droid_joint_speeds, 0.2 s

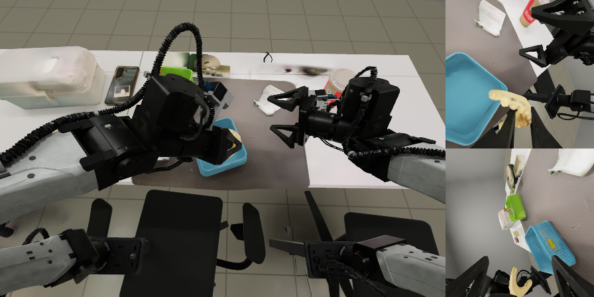R joints 14 80 35 13 -39 78, 328 -117 147, 49 78 -40, -33 -26 -91, 87. L joints -47 81 54 -16 18 -33, 235 -15 165, 25 -73 -64, -46 -67 58, 20. Camera 59 8 546, 40 0 -92, 2 -100 1

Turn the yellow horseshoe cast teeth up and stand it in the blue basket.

[0.12, 0.62, 1.15, -1.36, 1.12, -0.34, 0.04, 0.02, 0.83, 1.24, -1.48, -0.37, -0.64, 0.84]
